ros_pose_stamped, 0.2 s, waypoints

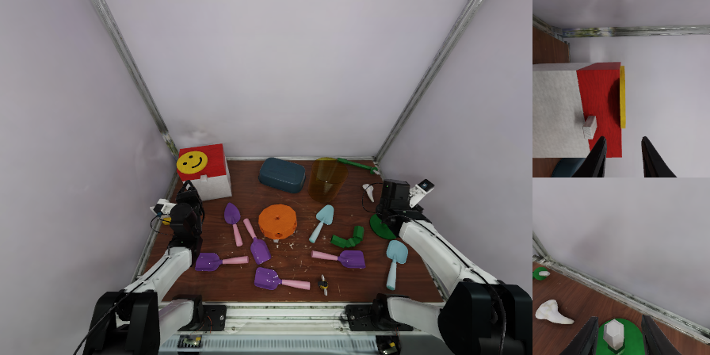R 325 -460 203, 41 -82 -40, -90 -44 0, 37. L 381 352 236, 96 29 0, 0 -1 100, 36. Camera -49 63 800, 64 1 -77, 0 -100 -1
right_pose: {position: {x: 0.3250, y: -0.4602, z: 0.2027}, orientation: {x: 0.712, y: -0.441, z: 0.465, w: 0.289}}
right_gripper: {position: 0.0375}
left_pose: {position: {x: 0.3806, y: 0.3523, z: 0.2363}, orientation: {x: 0.424, y: 0.566, z: 0.569, w: 0.420}}
left_gripper: {position: 0.0357}

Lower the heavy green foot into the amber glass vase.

right_pose: {position: {x: 0.3283, y: -0.4583, z: 0.1975}, orientation: {x: 0.717, y: -0.438, z: 0.461, w: 0.283}}
right_gripper: {position: 0.0378}
left_pose: {position: {x: 0.3806, y: 0.3523, z: 0.2362}, orientation: {x: 0.423, y: 0.566, z: 0.569, w: 0.420}}
left_gripper: {position: 0.0363}
